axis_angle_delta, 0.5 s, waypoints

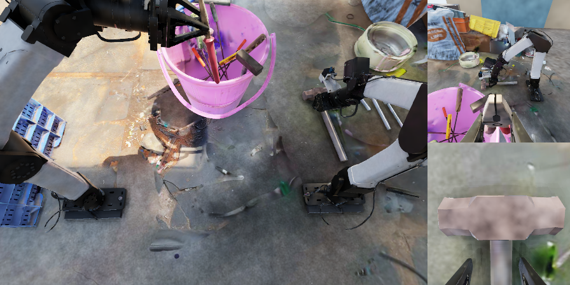R 341 -426 26, 32 7 -94, 16 -99 -1, 54. L 257 23 463, 5 -97 -24, -100 -6 2, 30. Camera -88 8 745, 36 -1 -93, -2 -100 0

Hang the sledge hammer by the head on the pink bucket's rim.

right position: 0.4 -0.2 -1.4; rotation: -0.03 -0.94 0.34 1.5; gripper: 1.4
left position: 0.1 0.1 1.1; rotation: -0.64 -0.75 -0.16 2.8; gripper: 0.0
